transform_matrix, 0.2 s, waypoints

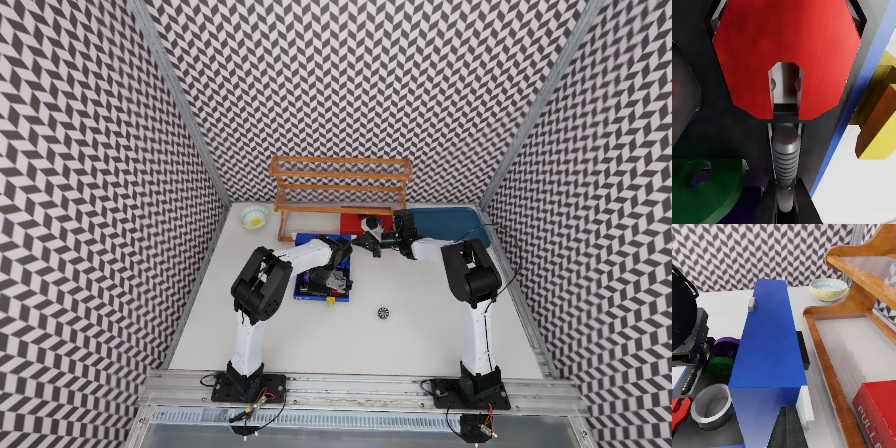R 438 4 121, 10 96 -25, 99 -10 -1, 0. L 297 151 40, 3 32 -95, -100 3 -2, 12. Camera -139 46 908, 64 3 -77, 3 -100 -1
right matrix: 0.031 0.995 0.099 0.438 0.244 -0.103 0.964 0.004 0.969 -0.006 -0.246 0.121; gripper: 0.000
left matrix: -0.024 -0.999 0.028 0.297 -0.947 0.032 0.320 0.151 -0.321 -0.018 -0.947 0.040; gripper: 0.012

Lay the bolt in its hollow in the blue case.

right matrix: 0.033 0.995 0.098 0.438 0.245 -0.104 0.964 0.004 0.969 -0.008 -0.247 0.121
left matrix: -0.024 -0.999 0.028 0.297 -0.947 0.032 0.320 0.151 -0.321 -0.019 -0.947 0.041; gripper: 0.027
